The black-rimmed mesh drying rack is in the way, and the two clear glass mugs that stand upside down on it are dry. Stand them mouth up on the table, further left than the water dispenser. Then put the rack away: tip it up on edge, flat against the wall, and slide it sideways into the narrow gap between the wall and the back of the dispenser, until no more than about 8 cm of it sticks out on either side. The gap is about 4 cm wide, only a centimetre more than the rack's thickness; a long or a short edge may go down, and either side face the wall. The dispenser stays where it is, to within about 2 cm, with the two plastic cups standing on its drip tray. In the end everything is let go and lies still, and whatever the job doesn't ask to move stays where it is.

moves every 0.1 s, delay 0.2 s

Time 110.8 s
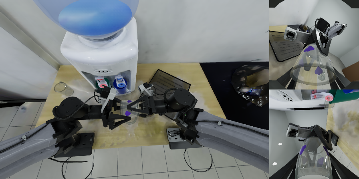C565 R495586267401504490504600496067 L499588264600507506509445417070

R498496504501502502490 L504483507506499496475
R498496504501502502525 L504483507506499496490
R499496504501502502525 L504483507506499496490
R499497503501502502520 L504483507506499496490
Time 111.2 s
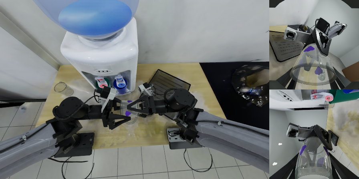C565 R495586267401504490504600496069 L499588264600507507509445417070

R500504501 L503482505506499495490
R500508500498501498500 L501486503505499496490
R500509499497500497500 L500492502503499497490
R509517489495494494500 L492508494497503503490
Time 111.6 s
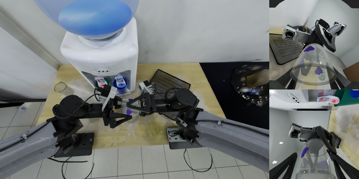C565 R495582269400500492500600500091 L500585265600505507508448415070

R518526480494488490500 L485521486492507508490
R519527479493487490500 L484523485491508509490
R529529485497490490500 L474526485489505510490
R537531491500493490500 L466531489488501511490
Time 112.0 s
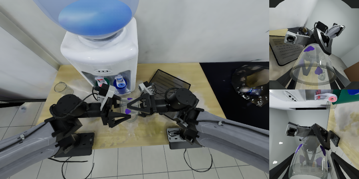C565 R495584268401502490502600498091 L499584266600504507508449414070

R545533496502495490500 L458535492487498512490
R533531491500494491500 L469534489488500510490
R530536492501492487500 L471538488485498513490
R531540495504492484500 L469541488483496516490
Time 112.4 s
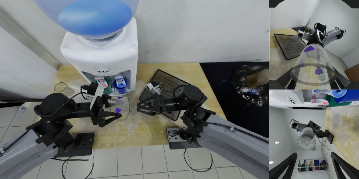C565 R505587269401507489507600501091 L490584267599507510512448415071

R528532497504493487500 L471537489484495515490
R526522501508491486500 L472534489484494516490
R526520504508488484500 L474530487483494518490
R529519514508488481500 L472528489483492519490
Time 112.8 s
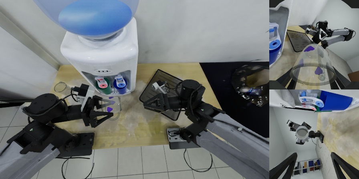C565 R514596274403522491521597509091 L479589268596517520526446420071

R530522512506487481500 L470530490482490520490
R525519498503487485500 L476530489483493517490
R526518497503487485500 L476531488483493517490
R528517502503488485500 L475531488483492517490
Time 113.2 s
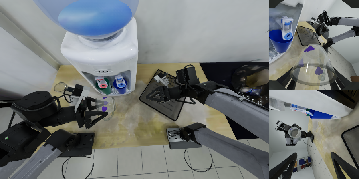C565 R521601286410542489539590522091 L472591268590532529542446427071

R526514504501491486500 L478527489484492515490
R528515505501490486460 L477527489483492515490
R529515506501490485460 L475528489482491516490
R527512505499491487468 L477526490482491514490
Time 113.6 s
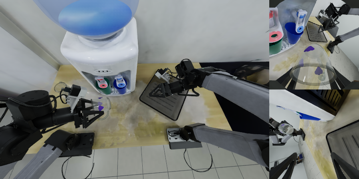C565 R527606293418556487550580535082 L465595269581546535557448436071

R528513506499491486487 L476525489482491514490
R530512506499490485494 L475525488482491514490
R527510505498491487500 L477523488483492513490
R530511506498491486500 L476523488482492513490
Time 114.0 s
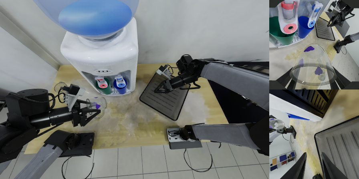C565 R535611301429570487558567545040 L458599271570560539571452448071

R532512506498490485500 L475523487481491514490
R529510503497491487500 L478521487482492512490
R531510504497491486500 L477521486482491513490
R532510505497490485500 L475521486482491513490
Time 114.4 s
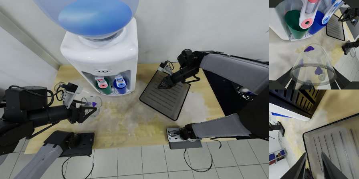C565 R543615310442581489564553556040 L451603273556572540582459460071

R530509504496491487500 L476520486482491512490
R531510505496491487500 L475520487481491512490
R533510504496490486500 L474519486481491513490
R531509503496491487500 L476517485482491512490
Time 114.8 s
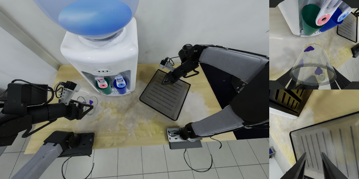C565 R551618319456590492566538565040 L444606275542582539590467471071

R532509504496490486500 L475517486481491512490
R534510505496490485500 L473517485480491513490
R532510505496491487500 L474516485480491512490
R533510506496490486500 L473515484479491512490
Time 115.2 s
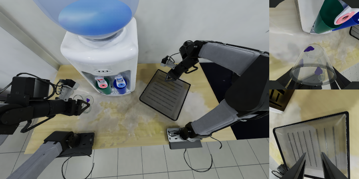C565 R559621328471596496565523572040 L436609277528590534596477482071

R535510508497490486500 L472515484478491512490
R532509508497490487500 L474512483479492511490
R532511510497491487500 L472511490480492511490
R532512512497491487500 L470509495480492511490
